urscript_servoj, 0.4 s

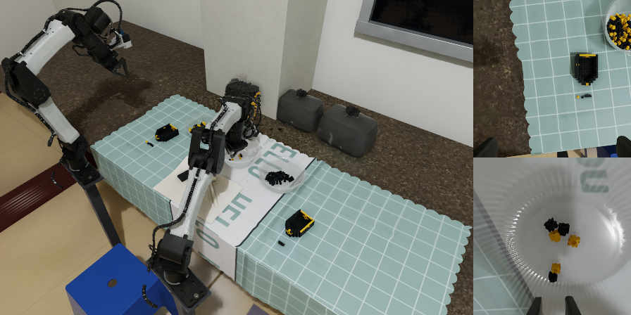R joints 26 151 144 -80 -8 36, 454 -65 45, -1 15 -99, -17 -98 -14, 18. L joints 14 77 98 -84 7 11, 274 356 310, 46 -1 -89, 2 -100 2, 94. Camera -197 -759 921, 51 52 -69, 71 -70 0
servoj([0.4525, 2.6347, 2.5179, -1.3947, -0.1395, 0.6227]) # right
rq_move(206) # right
servoj([0.2380, 1.3512, 1.7038, -1.4667, 0.1203, 0.1876]) # left
rq_move(0) # left

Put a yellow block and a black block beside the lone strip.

servoj([0.4528, 2.6704, 2.5257, -1.3723, -0.1837, 0.6975]) # right
